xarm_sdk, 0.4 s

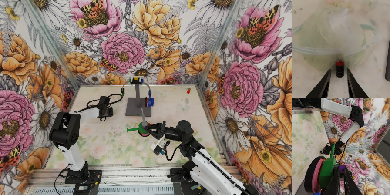R 165 -67 274, 26 97 -3, 6 2 100, 11. L 422 231 33, 49 6 -87, 14 -99 2, 38. Camera -140 -58 887, 64 -1 -77, -1 -100 0
right.set_servo_cartesian([165.1, -67.2, 274.1, 91.9, -3.3, 165.1])
right.set_gripper_position(99)
left.set_servo_cartesian([422.2, 231.3, 33.0, 179.0, -29.7, 8.6])
left.set_gripper_position(339)

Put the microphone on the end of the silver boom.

right.set_servo_cartesian([165.1, -67.2, 273.9, 91.9, -3.3, 165.1])
right.set_gripper_position(0)
left.set_servo_cartesian([424.1, 231.7, 19.1, 180.9, -29.4, 8.1])
